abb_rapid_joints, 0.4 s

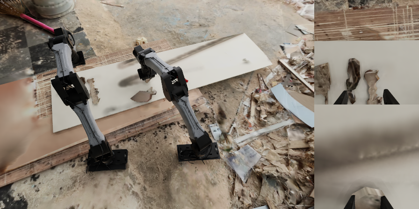R joints 28 147 132 -66 5 13, 472 11 21, 17 1 -99, 26 -97 4, 33. L joints 18 134 135 -71 0 3, 505 397 143, 32 11 -94, 26 -97 -2, 48. Camera -180 -20 891, 47 -2 -88, -6 -100 -1
T_ROB_R: MoveAbsJ [28.4,147.0,131.6,-66.1,4.7,12.8], vmax, fine, tool0;
T_ROB_R: g_MoveTo 33.0;
T_ROB_L: MoveAbsJ [18.4,134.3,135.4,-71.1,0.0,3.4], vmax, fine, tool0;
T_ROB_L: g_MoveTo 48.1;

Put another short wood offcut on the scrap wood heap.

T_ROB_R: MoveAbsJ [28.7,141.7,133.1,-68.2,3.5,13.1], vmax, fine, tool0;
T_ROB_R: g_MoveTo 27.7;
